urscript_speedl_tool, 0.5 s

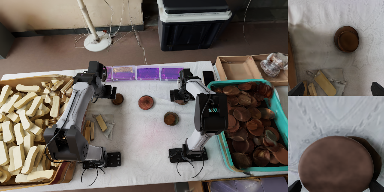R 207 845 422, -1 99 13, 100 1 3, 95. L -224 711 383, 1 97 25, 100 1 -6, 94. Camera 872, -2 88 47, 100 2 0

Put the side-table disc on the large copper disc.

speedl(in_tool([0.014, 0.000, 0.008, -0.01, 0.00, 0.00]), a=5) # right
rq_move(0) # right
speedl(in_tool([0.000, 0.000, 0.002, 0.00, -0.01, 0.00]), a=5) # left
rq_move(0) # left
